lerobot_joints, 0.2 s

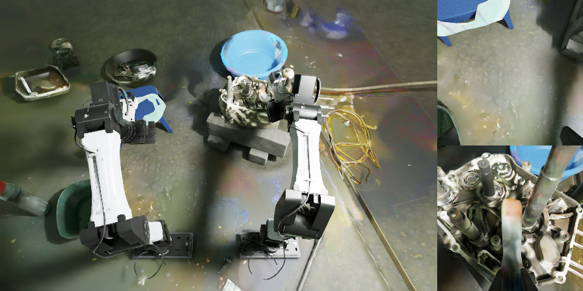R joints -10 83 84 -43 -22 -23, 408 -200 307, 73 25 -63, 35 -93 5, 16. L joints 13 77 97 -85 7 10, 273 234 321, 44 -2 -90, 2 -100 3, 95. Camera -136 -31 915, 53 2 -85, 0 -100 -2
{"right_j1.pos": -10.1, "right_j2.pos": 83.5, "right_j3.pos": 83.5, "right_j4.pos": -43.5, "right_j5.pos": -21.7, "right_j6.pos": -23.0, "right_grip.pos": 17, "left_j1.pos": 13.4, "left_j2.pos": 77.4, "left_j3.pos": 97.4, "left_j4.pos": -84.7, "left_j5.pos": 6.9, "left_j6.pos": 10.2, "left_grip.pos": 100}

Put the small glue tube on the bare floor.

{"right_j1.pos": -13.4, "right_j2.pos": 75.1, "right_j3.pos": 78.2, "right_j4.pos": -48.0, "right_j5.pos": -24.2, "right_j6.pos": -25.7, "right_grip.pos": 12, "left_j1.pos": 13.4, "left_j2.pos": 77.4, "left_j3.pos": 97.4, "left_j4.pos": -84.7, "left_j5.pos": 6.9, "left_j6.pos": 10.2, "left_grip.pos": 100}
